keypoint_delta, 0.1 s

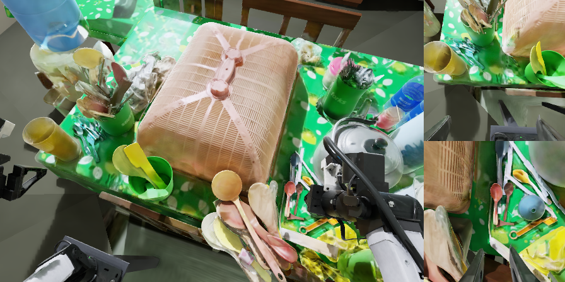R 265 597 134, -5 95 29, 98 11 -19, 27. L -406 454 174, 20 83 52, 94 -1 -34, 92. Camera 768, 0 89 46, 100 0 0

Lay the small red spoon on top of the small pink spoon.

R501498498506499501498498503 L500500500504500498496500502
